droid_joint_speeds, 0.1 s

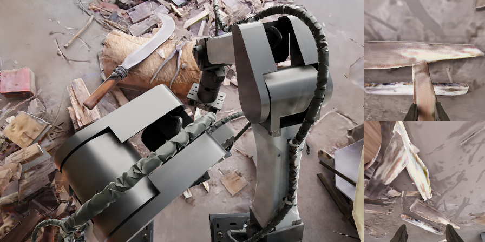R joints 13 133 81 -51 -9 35, 331 -70 88, -25 10 -96, -40 -92 1, 42. L joints -51 116 42 -19 0 18, 158 -26 63, -2 3 -100, -93 -36 1, 20. Camera 63 11 725, 36 -3 -93, -3 -100 2

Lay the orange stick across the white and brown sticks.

[0.00, 0.00, 0.00, 0.00, 0.00, 0.00, 0.55, 0.01, 0.00, -0.01, 0.00, 0.02, 0.01, 1.00]
